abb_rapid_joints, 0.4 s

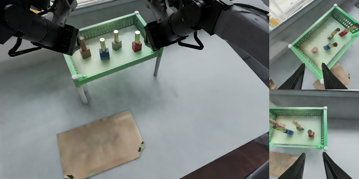R joints 26 102 98 -49 0 0, 422 -104 229, 51 27 -81, 43 -90 -3, 46. L joints -23 99 95 -51 1 -1, 416 134 230, 52 -23 -82, -39 -92 1, 46. Camera 21 -6 629, 50 -6 -86, -7 -100 3
T_ROB_R: MoveAbsJ [25.6,102.4,98.1,-49.4,-0.4,0.3], vmax, fine, tool0;
T_ROB_R: g_MoveTo 46.5;
T_ROB_L: MoveAbsJ [-22.8,99.0,94.9,-50.6,1.3,-0.8], vmax, fine, tool0;
T_ROB_L: g_MoveTo 45.7;

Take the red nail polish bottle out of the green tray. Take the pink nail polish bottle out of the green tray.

T_ROB_R: MoveAbsJ [26.8,105.4,101.4,-46.3,0.4,-0.6], vmax, fine, tool0;
T_ROB_R: g_MoveTo 44.8;
T_ROB_L: MoveAbsJ [-23.0,99.4,96.4,-49.5,1.1,-0.4], vmax, fine, tool0;
T_ROB_L: g_MoveTo 44.5;
